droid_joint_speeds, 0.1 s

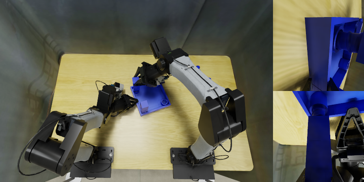R joints 24 107 82 -51 -43 111, 314 33 134, -11 69 -71, -99 -15 0, 29. L joints -19 90 18 25 37 -56, 250 37 23, 33 -74 -58, 20 -54 81, 23. Camera 39 25 781, 33 1 -94, 1 -100 0

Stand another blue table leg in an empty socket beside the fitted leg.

[0.00, 0.00, 0.02, -0.01, 0.00, 0.00, 1.00, 0.00, -0.02, -0.05, 0.10, 0.00, -0.08, 0.76]
